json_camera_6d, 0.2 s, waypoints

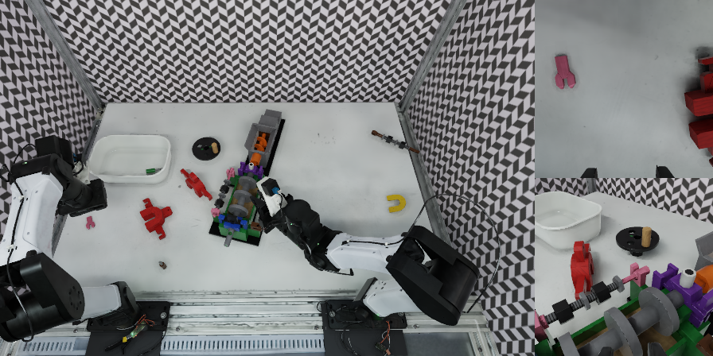R -26 51 835, -64 -49 59, 75 -56 35, 18. L -444 72 812, -8 33 94, 95 -27 18, 32. Camera 880, 1 -52 -85
{"right": {"position": [-0.026, 0.051, 0.835], "rotation": [-0.156, -0.670, -0.726, 0.751, -0.558, 0.353], "gripper": 0.018}, "left": {"position": [-0.444, 0.072, 0.812], "rotation": [-0.317, -0.902, 0.294, 0.945, -0.274, 0.178], "gripper": 0.032}}

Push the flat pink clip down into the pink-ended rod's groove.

{"right": {"position": [-0.026, 0.050, 0.835], "rotation": [-0.156, -0.670, -0.726, 0.751, -0.557, 0.353], "gripper": 0.017}, "left": {"position": [-0.471, 0.086, 0.829], "rotation": [-0.320, -0.899, 0.299, 0.945, -0.279, 0.173], "gripper": 0.032}}
